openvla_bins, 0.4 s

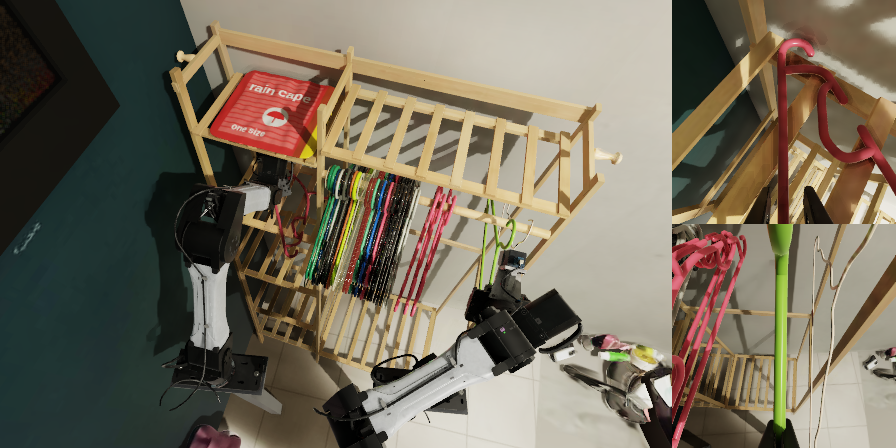R 308 133 737, 20 -27 94, 96 23 -13, 4. L -196 -121 1103, -18 -23 96, 96 -24 12, 23. Camera 921, 1 -51 -86

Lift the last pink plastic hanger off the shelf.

128 128 128 128 128 127 0 129 136 130 127 122 131 63
